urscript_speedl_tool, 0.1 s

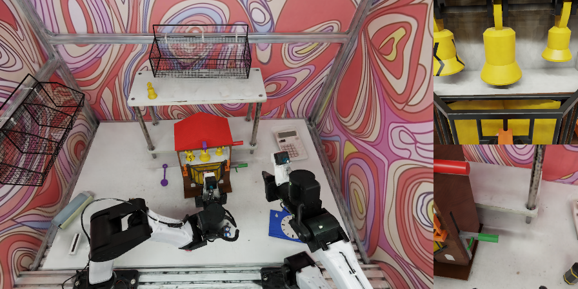R 168 620 385, -25 42 87, 96 -1 28, 35. L -33 693 408, -14 1 99, 99 2 14, 9. Camera 873, 0 78 63, 100 1 0

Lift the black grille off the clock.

speedl(in_tool([0.000, 0.000, 0.000, 0.00, 0.00, 0.00]), a=5) # right
rq_move(149) # right
speedl(in_tool([-0.004, -0.004, 0.004, 0.00, 0.00, 0.00]), a=5) # left
rq_move(243) # left
